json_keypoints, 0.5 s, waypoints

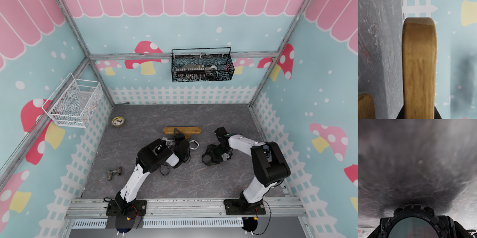R 257 -146 22, -8 48 -87, -100 -6 6, 71. L 430 53 75, 96 27 -4, 5 -4 100, 20. Camera -112 34 888, 62 0 -78, -1 -100 0
{"right": {"points": [266.1, -203.9, 126.2, 301.8, -143.4, 18.9, 211.6, -148.7, 24.1]}, "left": {"points": [314.8, 20.5, 79.1, 431.2, 52.2, 94.7, 429.3, 53.6, 54.8]}}

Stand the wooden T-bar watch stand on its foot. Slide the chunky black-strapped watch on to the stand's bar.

{"right": {"points": [265.9, -203.7, 126.3, 297.7, -143.7, 19.2, 215.6, -148.4, 23.9]}, "left": {"points": [314.5, 15.6, 75.5, 430.5, 47.0, 88.1, 430.0, 47.4, 59.8]}}
